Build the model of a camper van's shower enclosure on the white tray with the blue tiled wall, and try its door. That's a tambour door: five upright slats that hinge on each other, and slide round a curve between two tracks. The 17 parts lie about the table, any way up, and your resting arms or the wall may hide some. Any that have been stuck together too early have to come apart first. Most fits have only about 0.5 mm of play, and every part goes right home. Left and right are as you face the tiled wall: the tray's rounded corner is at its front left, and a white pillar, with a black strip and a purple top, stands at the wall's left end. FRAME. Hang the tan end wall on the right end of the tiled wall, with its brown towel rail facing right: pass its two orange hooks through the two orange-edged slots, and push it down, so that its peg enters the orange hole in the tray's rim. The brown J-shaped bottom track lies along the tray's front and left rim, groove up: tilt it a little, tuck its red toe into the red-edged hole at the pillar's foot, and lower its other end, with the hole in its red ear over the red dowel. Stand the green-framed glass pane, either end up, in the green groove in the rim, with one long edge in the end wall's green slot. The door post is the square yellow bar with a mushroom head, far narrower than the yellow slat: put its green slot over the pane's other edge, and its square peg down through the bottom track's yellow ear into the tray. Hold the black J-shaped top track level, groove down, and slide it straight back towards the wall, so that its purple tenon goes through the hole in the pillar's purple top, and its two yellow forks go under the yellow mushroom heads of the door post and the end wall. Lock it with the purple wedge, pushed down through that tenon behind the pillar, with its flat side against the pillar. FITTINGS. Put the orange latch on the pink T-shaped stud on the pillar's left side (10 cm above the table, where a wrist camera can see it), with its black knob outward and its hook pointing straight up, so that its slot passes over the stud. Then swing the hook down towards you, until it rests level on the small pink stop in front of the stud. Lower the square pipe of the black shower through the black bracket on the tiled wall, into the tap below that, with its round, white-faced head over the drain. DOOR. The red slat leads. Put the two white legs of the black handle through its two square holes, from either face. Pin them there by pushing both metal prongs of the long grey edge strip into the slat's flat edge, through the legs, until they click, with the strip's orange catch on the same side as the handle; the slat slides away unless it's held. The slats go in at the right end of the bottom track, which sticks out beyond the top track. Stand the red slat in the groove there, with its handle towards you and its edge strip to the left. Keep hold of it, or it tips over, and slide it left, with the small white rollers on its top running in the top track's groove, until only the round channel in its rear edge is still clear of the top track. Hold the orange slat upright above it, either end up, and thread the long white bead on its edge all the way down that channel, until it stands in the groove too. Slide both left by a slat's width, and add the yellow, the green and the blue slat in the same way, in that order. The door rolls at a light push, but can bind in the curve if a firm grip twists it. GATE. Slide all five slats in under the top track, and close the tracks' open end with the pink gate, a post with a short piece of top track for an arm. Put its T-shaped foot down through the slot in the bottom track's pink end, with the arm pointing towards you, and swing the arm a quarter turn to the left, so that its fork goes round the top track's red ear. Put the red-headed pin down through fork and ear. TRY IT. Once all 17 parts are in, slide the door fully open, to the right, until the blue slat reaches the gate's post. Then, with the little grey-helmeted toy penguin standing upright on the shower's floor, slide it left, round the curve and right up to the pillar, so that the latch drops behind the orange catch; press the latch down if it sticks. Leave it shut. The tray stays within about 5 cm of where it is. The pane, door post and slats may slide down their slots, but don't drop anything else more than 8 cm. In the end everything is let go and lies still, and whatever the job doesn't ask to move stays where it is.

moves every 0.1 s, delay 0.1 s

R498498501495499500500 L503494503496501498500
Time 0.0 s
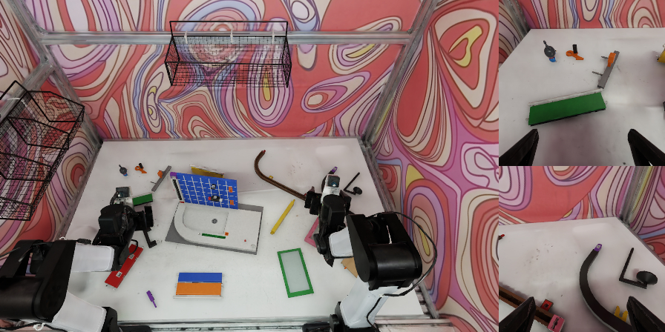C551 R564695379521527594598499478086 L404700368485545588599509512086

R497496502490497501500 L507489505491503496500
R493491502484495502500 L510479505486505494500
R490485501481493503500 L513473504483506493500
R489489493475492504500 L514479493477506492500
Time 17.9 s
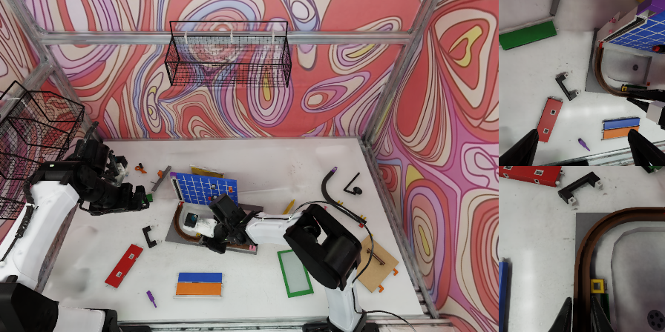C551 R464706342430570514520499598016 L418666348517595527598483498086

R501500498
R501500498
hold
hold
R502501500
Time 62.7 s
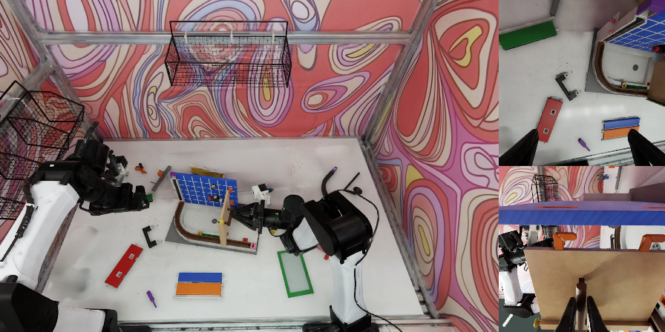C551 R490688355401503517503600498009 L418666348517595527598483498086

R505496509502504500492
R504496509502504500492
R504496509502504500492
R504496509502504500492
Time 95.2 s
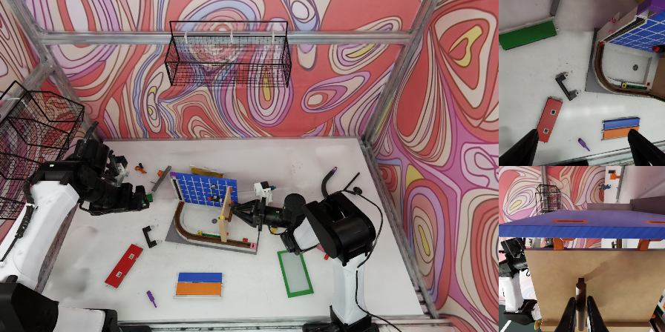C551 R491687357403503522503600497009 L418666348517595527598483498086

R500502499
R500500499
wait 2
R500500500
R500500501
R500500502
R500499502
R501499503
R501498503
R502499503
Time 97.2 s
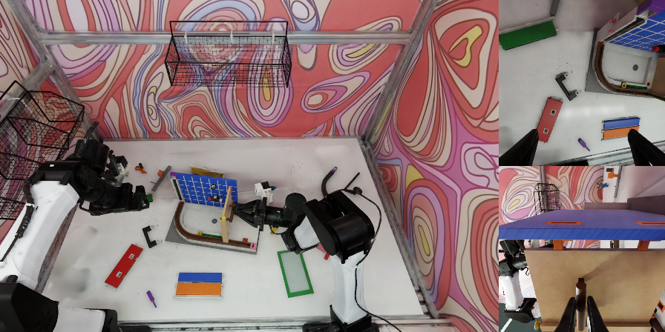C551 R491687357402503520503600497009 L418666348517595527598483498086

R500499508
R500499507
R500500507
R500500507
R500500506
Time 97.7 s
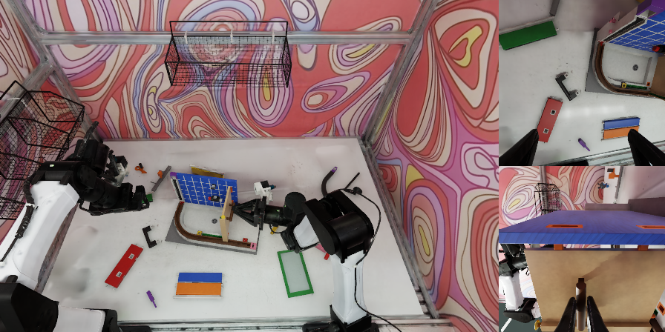C551 R491687359402503521503600497009 L418666348517595527598483498086

R500500504
hold
hold
hold
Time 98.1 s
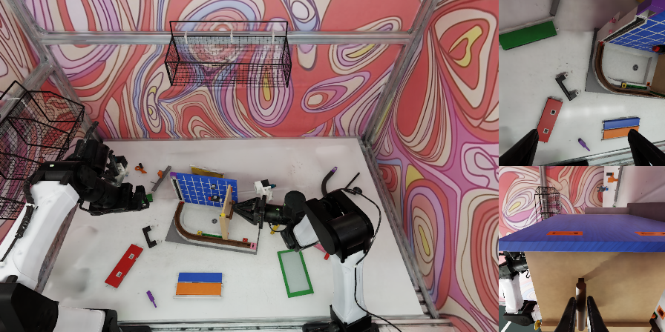C551 R491687359402503522503600497009 L418666348517595527598483498086

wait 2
R501501502
R501501505
R501501508
R501501506
R501501502
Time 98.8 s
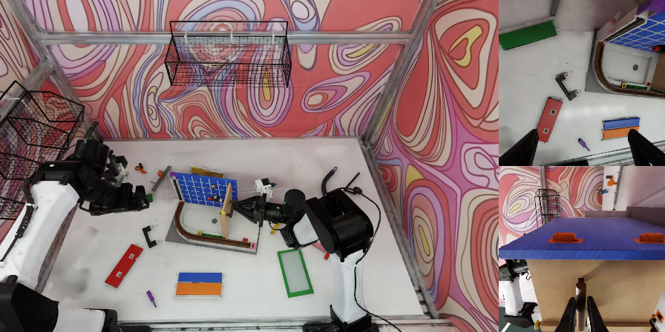C551 R491687361402503522503600497009 L418666348517595527598483498086

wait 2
R500503501
R499506500
R499509500
R499510499
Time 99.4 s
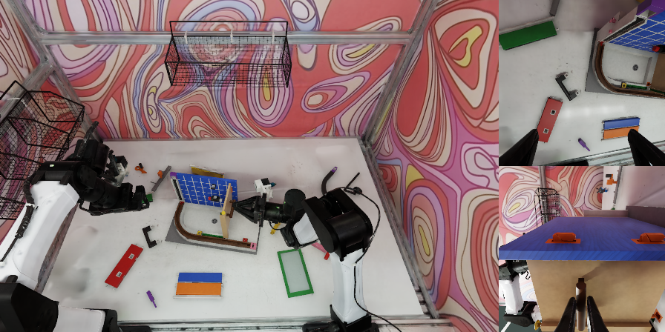C551 R492689361402504521503600497009 L418666348517595527598483498086

R499509499
R499508499501500500491
R499508499
R499506499
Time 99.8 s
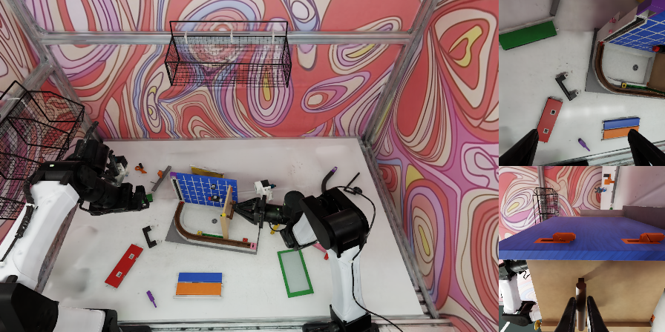C551 R492690361402503521503600497009 L418666348517595527598483498086

R499504499
R499504499
R499504499
R499504499
R499504499
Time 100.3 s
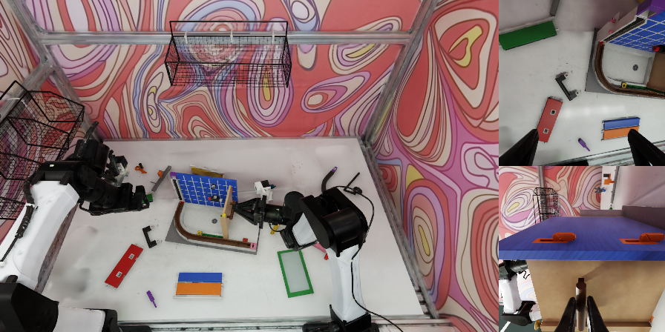C551 R492690361402503521502600498009 L418666348517595527598483498086

R499504499
R500504500
R500504500
R500504500
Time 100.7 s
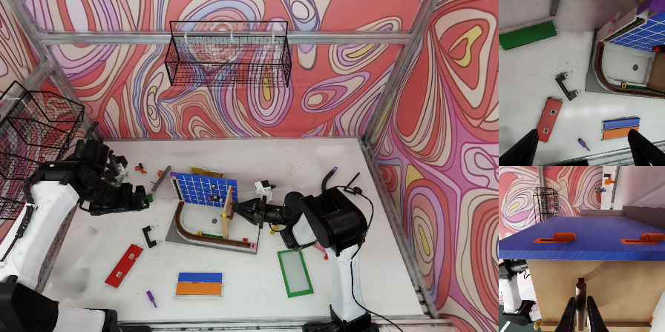C551 R492690361402503521502600498009 L418666348517595527598483498086

R500503500
R500503500
R500503500500501499514
R500503500500501499506
R501503500
R500499497497499501500
R500501497495499500500
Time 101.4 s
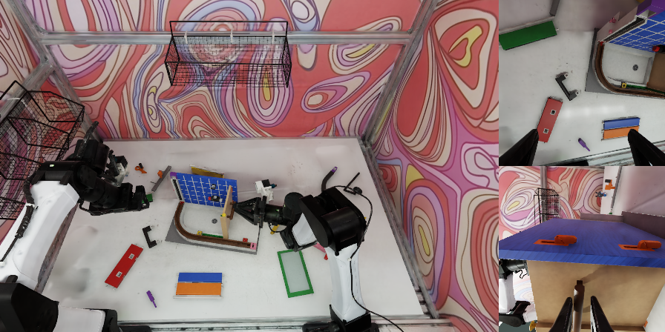C551 R492691362403503523503600503015 L418666348517595527598483498086

R500501497494499500500
R500501498494499500500
R505501497495499500507
R510501496496499500507
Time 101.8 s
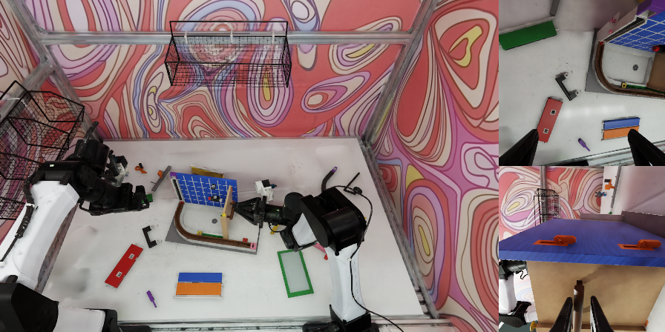C551 R492691362403503523503600500017 L418666348517595527598483498086

R513500495
R514498495
R515498495
R512492495503498501500
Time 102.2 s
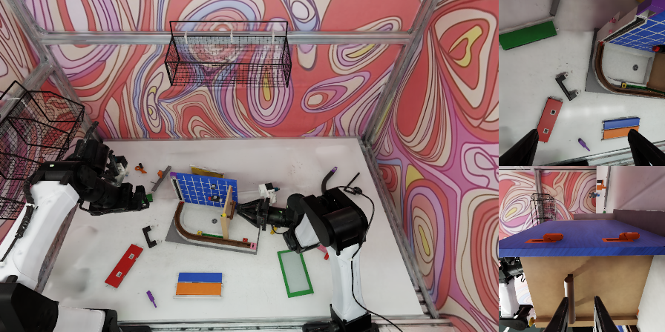C551 R496694361403506525505600493022 L418666348517595527598483498086

R509488495505497502500
R508486494506496502500
R507483496508496503500
R504482496508496503500
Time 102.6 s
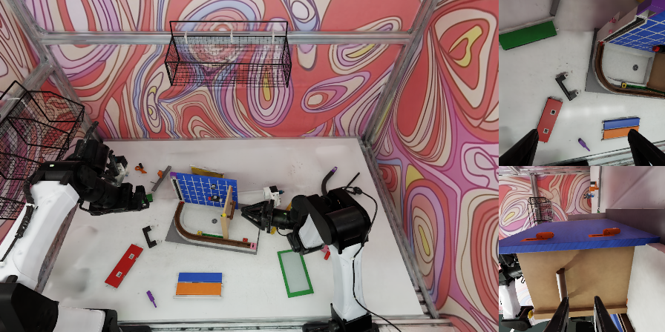C551 R499696361403508525505599491022 L418666348517595527598483498086

R501482496508497503500
R500482496509497503500
R500482497509497503500
R500481498510497503500
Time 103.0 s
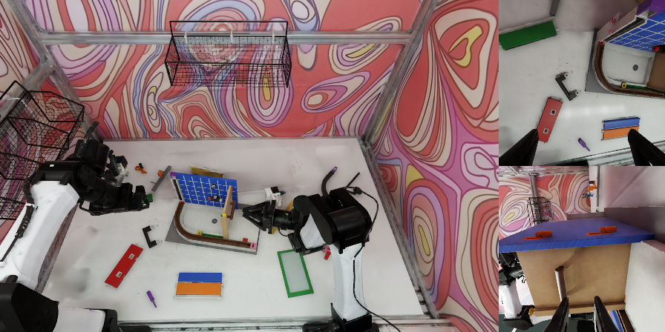C551 R499695360403507524505599491022 L418666348517595527598483498086

R500482498509497503500
R500484500508498502500
R500488501506499501500
R500493501503500501500
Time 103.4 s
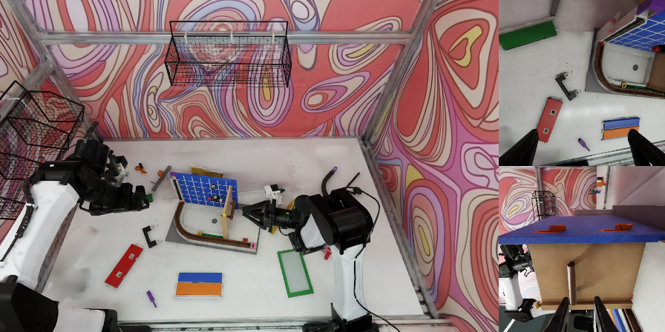C551 R499692359403504522503600497022 L418666348517595527598483498086

R500498502
R500501502
R500502502
R500503501
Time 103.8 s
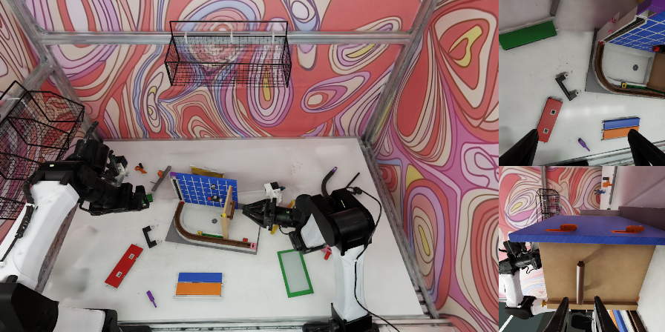C551 R499690360402503522502600499022 L418666348517595527598483498086

R500504501
R500504501
R500503501
R500504500
R500504500
R500504500
R505500499498503496507
R510496498497506492507
R510500495495508486513
R508503492496509482509
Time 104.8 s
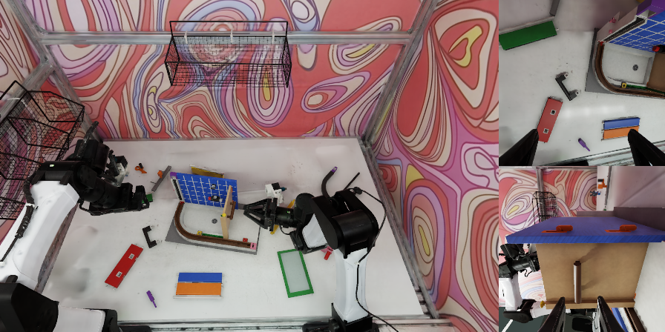C551 R501687359404509527509600497034 L418666348517595527598483498086

R505516489493509478513
R505529484489508475509
R504532479487506473513
R505529475488504472509
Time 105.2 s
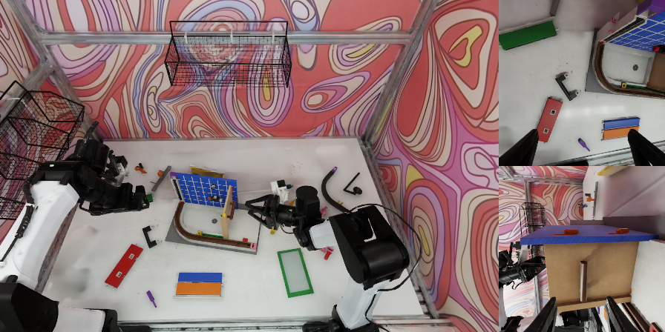C551 R502689357411530534528596490051 L418666348517595527598483498086

R508523474490503471512
R509517474493501471508
R512514474495500471511
R515515472496499471508
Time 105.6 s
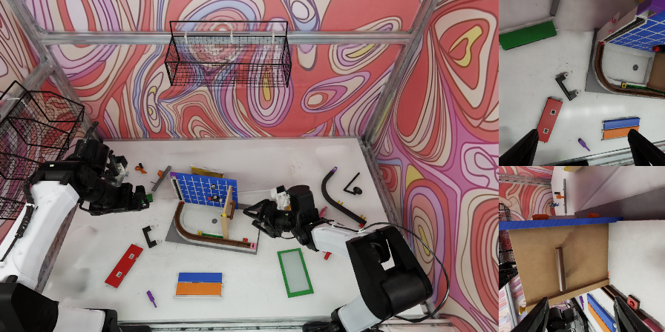C551 R503690351422552534550585485065 L418666348517595527598483498086

R520516470497498471510
R524515468497497471507
R527514466497495471509
R529513465497494471506
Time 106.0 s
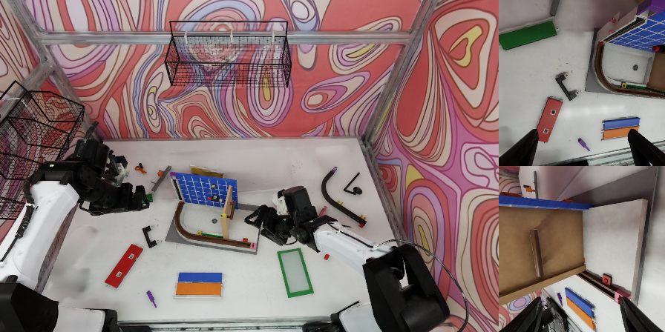C551 R508692344437571531570570484077 L418666348517595527598483498086

R531513464496493471509
R533513463496493471507
R534511462495491472500
R535510462495490473500
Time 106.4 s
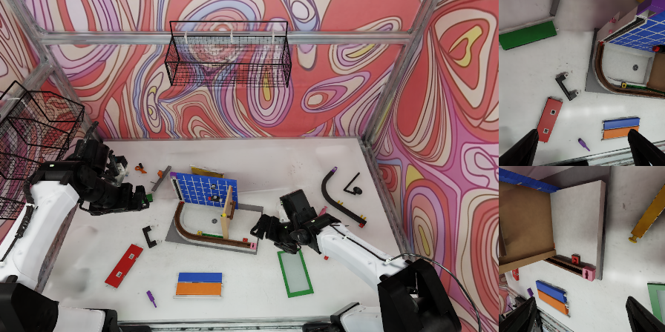C551 R515695336455585525586550487085 L418666348517595527598483498086

R536508462495489473500
R536507461495488473500
R537506461494487474500
R538505461494487475500
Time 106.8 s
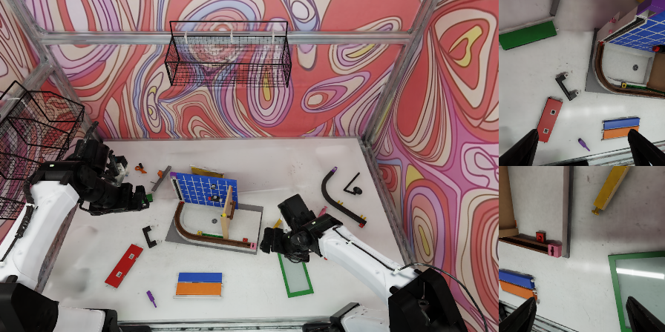C551 R522697328471594519595531493085 L418666348517595527598483498086

R537505463493487476500
R534504465493487478500
R530504470494488481500
R525505474494490485500
